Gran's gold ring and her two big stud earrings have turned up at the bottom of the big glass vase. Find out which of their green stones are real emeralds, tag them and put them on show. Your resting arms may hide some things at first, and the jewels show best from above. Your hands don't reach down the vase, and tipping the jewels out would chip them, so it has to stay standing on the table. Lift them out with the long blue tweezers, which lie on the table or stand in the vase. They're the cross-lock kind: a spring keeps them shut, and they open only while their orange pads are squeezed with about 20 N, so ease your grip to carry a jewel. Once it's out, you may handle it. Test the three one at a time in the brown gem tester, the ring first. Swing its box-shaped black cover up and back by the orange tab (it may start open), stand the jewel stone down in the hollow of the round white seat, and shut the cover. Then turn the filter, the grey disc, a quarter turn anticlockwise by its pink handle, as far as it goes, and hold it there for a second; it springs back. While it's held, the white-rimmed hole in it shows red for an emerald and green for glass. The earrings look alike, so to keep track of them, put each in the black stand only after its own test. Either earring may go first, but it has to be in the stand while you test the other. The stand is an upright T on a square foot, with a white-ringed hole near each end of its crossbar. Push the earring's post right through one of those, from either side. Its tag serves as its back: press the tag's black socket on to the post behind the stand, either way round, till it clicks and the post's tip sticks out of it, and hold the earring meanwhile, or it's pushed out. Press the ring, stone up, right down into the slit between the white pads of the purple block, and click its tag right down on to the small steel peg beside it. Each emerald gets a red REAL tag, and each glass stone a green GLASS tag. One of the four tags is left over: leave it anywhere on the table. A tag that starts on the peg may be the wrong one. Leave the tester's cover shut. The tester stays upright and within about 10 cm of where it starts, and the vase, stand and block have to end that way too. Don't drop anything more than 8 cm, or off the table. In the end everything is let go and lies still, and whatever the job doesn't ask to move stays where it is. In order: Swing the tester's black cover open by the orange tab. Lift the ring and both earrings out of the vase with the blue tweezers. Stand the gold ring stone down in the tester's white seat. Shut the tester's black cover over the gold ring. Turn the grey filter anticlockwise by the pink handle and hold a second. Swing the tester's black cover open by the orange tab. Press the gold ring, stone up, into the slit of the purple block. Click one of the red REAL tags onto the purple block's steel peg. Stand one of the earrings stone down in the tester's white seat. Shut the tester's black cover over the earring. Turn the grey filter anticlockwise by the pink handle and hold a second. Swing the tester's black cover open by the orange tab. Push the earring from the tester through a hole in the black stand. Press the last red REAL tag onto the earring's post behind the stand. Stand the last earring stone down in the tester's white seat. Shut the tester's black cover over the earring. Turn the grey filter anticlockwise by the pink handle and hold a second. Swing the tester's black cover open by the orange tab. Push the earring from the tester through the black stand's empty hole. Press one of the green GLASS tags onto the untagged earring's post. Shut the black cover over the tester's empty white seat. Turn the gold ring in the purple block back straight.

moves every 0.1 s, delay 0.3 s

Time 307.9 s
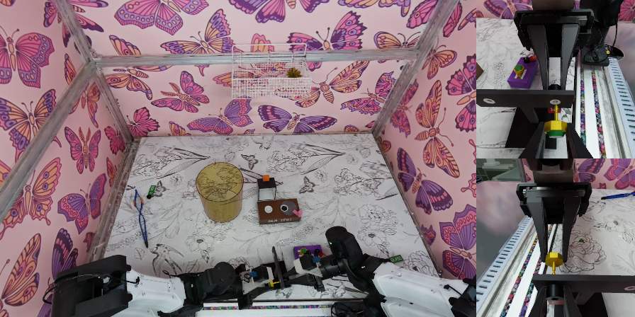C551 R524699300407533483482501598015 L516700297590540516517500401021

hold
hold
hold
hold
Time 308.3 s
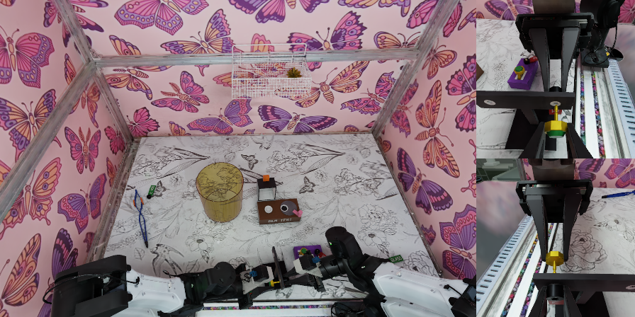C551 R524699300407534482482502598015 L516700298590540516517500402021

L500499500
hold
L499499500
L499499499500501500490
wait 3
L499501499
L499502499
L499503499
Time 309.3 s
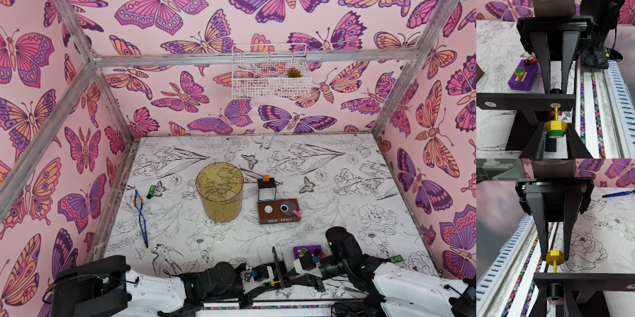C551 R524699299408534482482502598015 L516699298591539516517500402021

L499503498
L499502499
L499502499
L499502499
hold
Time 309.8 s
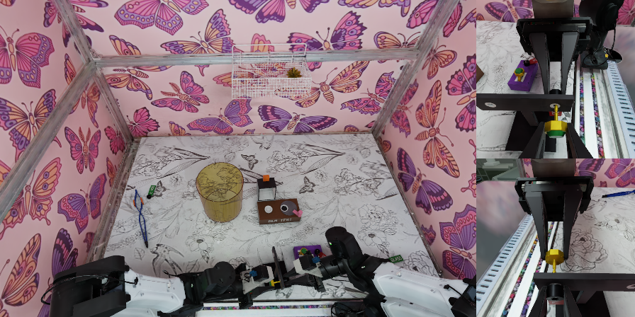C551 R524699299408534482482502598015 L516699297591539515517500401021

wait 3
L500501500
hold
L501501500
hold
L502501501
L502501501
L503500501
L504498501
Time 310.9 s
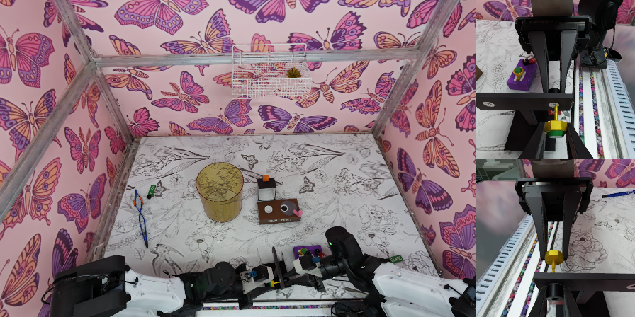C551 R524699299408534482482502598015 L516700297591540515516500401021

L505496502
L505495502
L505493502
L505492502501500497490
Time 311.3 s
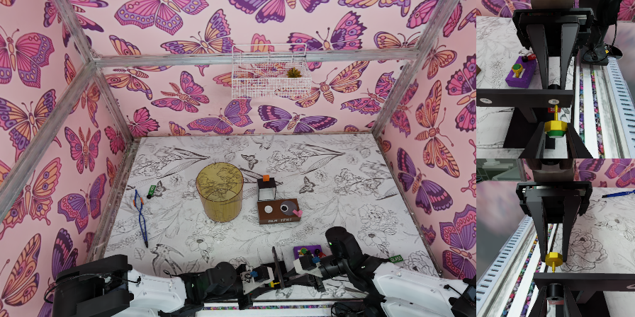C551 R524699299408534482482502598015 L516701297590541515516499401021

L505492502501500497490
L505492502501500497490
L505493502
L504495501
L503496501
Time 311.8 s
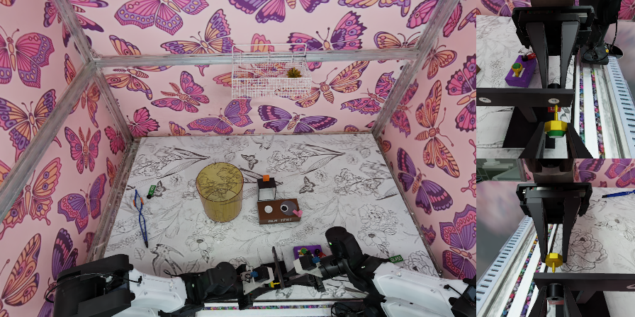C551 R524699299408534482482502598015 L516701297590541515516499401021

L502496501
L501497501
hold
hold
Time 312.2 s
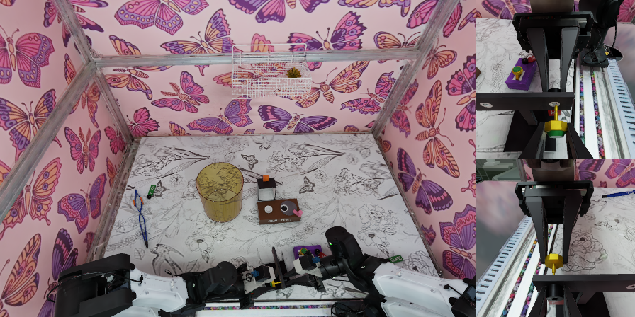C551 R524699299408534482482502598015 L517700297590540515516500401021

hold
R500499499
R501498499
R501498499500499501500
R501499499
R501501497
R500501497
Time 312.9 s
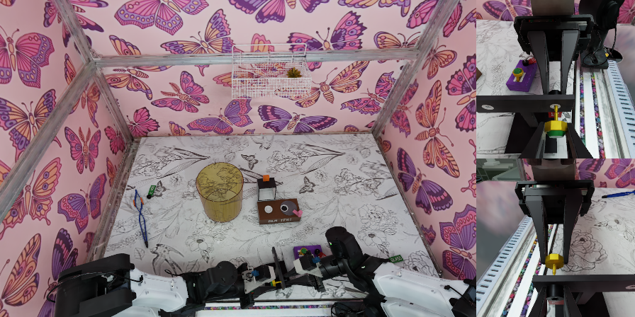C551 R524699299407533483482501598015 L517700298591540515516500401021

R500501497
R500501497
R500500498
R500500498
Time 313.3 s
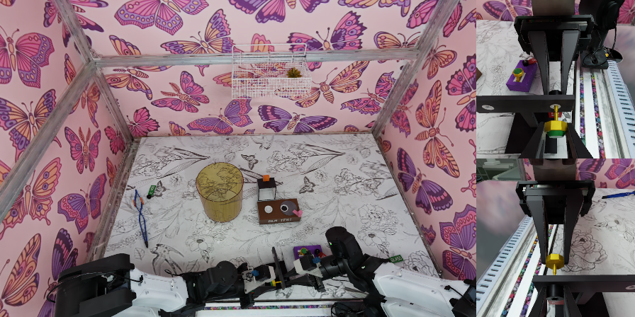C551 R525699299408534482482502598015 L517700298591540515516500401021

R500500498
R500500498
hold
hold
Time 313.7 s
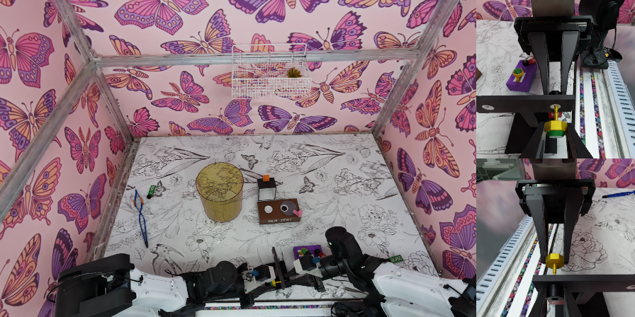C551 R524699299408534482482502598015 L517700298591540515516500401021

hold
L501500500
hold
L502500500500498500490
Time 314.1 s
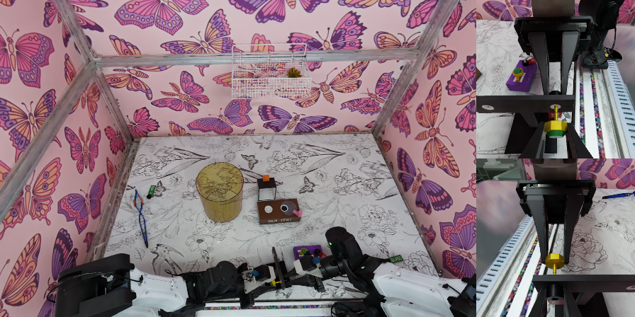C551 R524699299407533482481501598015 L517700298591540515516500401021

R499499499 L502500500
L503500501500497500490
L503501502500496500490
L504500502500496500490
R498500500 L504500502500497500490
L504500502
R498500500 L505500502
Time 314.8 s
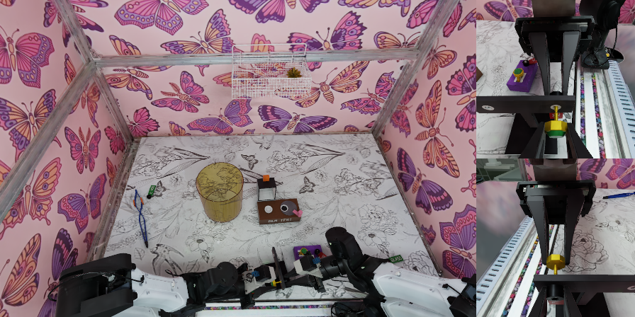C551 R524699299407533482481502598015 L517700298590539516517500401021

R498500501 L505500502
R498500501 L506500502
R497500501 L507500503
R497500501 L510500504
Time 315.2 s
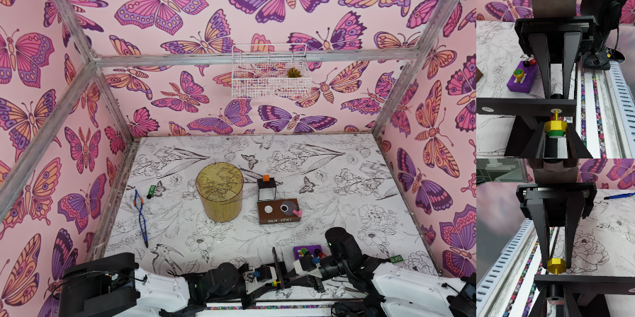C551 R524699299407533481481502598015 L518700298591539516518501402021

R497500501 L511500504
R497499501 L511500504
R497499502 L508500504499497501490
R497499502 L509500504
